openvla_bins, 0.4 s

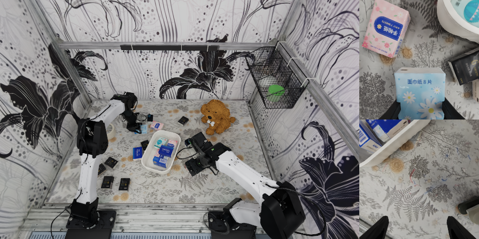R 80 212 820, -18 38 91, 83 -43 35, 80. L -234 56 1024, 28 59 75, 3 78 -63, 44. Camera 888, 0 -63 -77

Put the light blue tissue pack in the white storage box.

128 128 128 128 128 128 228 128 126 125 128 128 128 87
